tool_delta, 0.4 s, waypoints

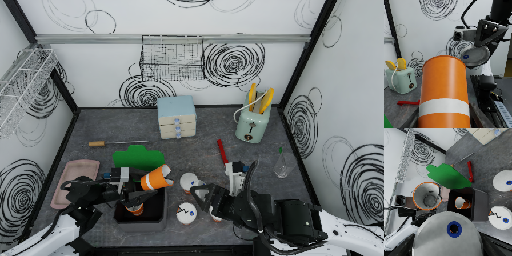R 36 580 243, -73 42 54, 57 82 13, 74. L -113 615 294, 98 -15 16, 17 5 -98, 53. Camera 895, 1 77 63, 100 -1 0

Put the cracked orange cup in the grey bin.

R509526532500485478486 L466501466494470494477
